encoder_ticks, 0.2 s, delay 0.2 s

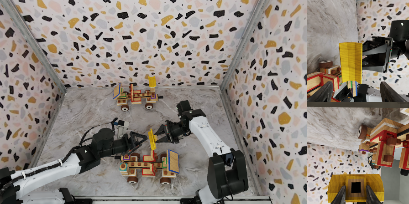R joints 13 89 69 -60 -55 92, 255 -104 184, -8 82 -56, -97 -20 -16, 31. L joints -50 73 42 11 16 -72, 227 -35 212, 38 -86 -35, -6 -40 92, 71. Camera -118 -107 907, 63 2 -77, 0 -100 -3
2196,3062,2838,1360,1425,3096,31,1482,2882,2525,2170,2226,1225,71

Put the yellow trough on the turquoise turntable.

2204,3043,2839,1359,1386,3103,0,1482,2882,2523,2180,2225,1225,72
